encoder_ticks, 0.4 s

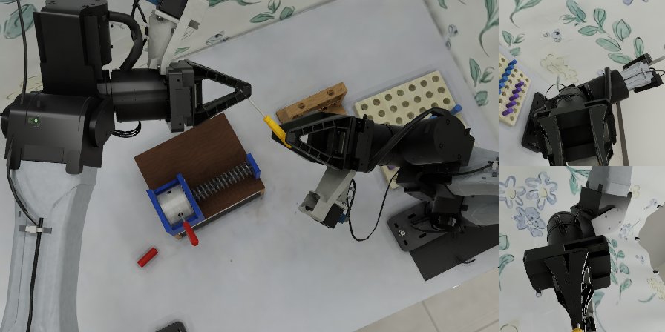R joints 45 57 19 66 -20 -103, 181 -47 337, 34 83 43, -52 -21 83, 36. L joints -30 97 107 -58 71 -10, 242 -13 383, -28 -93 -24, -59 -3 80, 1. Camera 44 70 899, 21 -10 -97, -43 -90 0
2557,2700,2261,2801,1816,874,36,1708,3150,3265,1393,2854,1934,1

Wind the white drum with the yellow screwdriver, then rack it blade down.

2555,2695,2254,2802,1814,874,37,1708,3150,3265,1393,2854,1934,0
